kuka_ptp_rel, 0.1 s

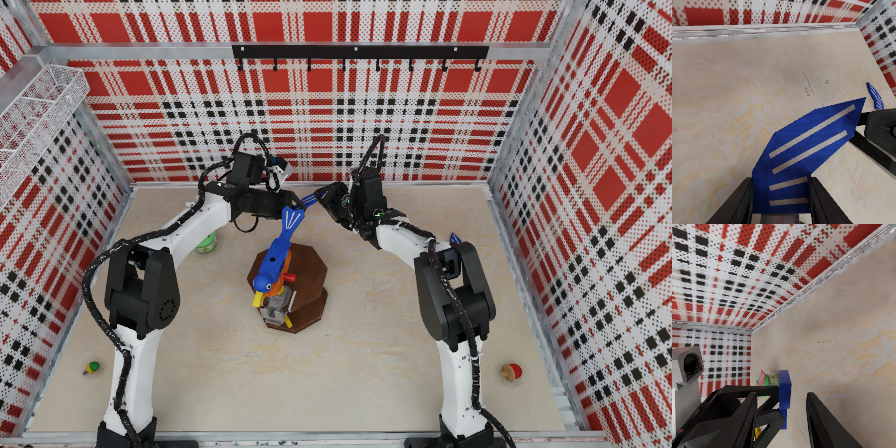R joints 20 121 89 7 -22 61, 544 -37 171, 66 64 -39, -3 -50 -87, 36. L joints -21 130 113 -31 26 -13, 532 28 145, 43 -62 -65, -43 -78 46, 37. Camera -124 -61 876, 64 -1 -77, -1 -100 1

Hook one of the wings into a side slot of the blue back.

R: PTP_REL {A1 0.13, A2 0.57, A3 0.63, A4 0.00, A5 0.13, A6 0.06}
R: GRIP(35.1)
L: PTP_REL {A1 0.04, A2 0.05, A3 0.09, A4 -0.63, A5 -0.22, A6 -0.09}
L: GRIP(0.1)
